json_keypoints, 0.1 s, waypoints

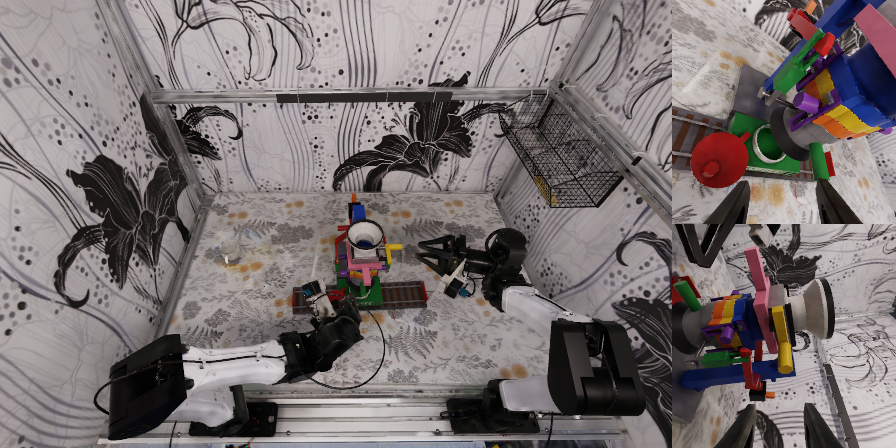R 313 -151 257, 27 96 -2, 17 -3 99, 36. L 235 42 159, 87 -28 -40, 2 -80 60, 48. Camera -129 58 897, 64 0 -77, -1 -100 -1
{"right": {"points": [280.4, -266.6, 259.5, 308.3, -150.4, 229.6, 317.6, -151.9, 284.5]}, "left": {"points": [130.1, 75.9, 207.1, 235.6, 15.1, 179.9, 234.3, 69.3, 138.8]}}

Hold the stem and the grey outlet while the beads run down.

{"right": {"points": [284.1, -259.5, 261.0, 311.5, -142.8, 232.5, 315.5, -143.5, 287.8]}, "left": {"points": [127.5, 58.6, 208.3, 234.7, -1.2, 186.0, 232.4, 49.8, 141.4]}}
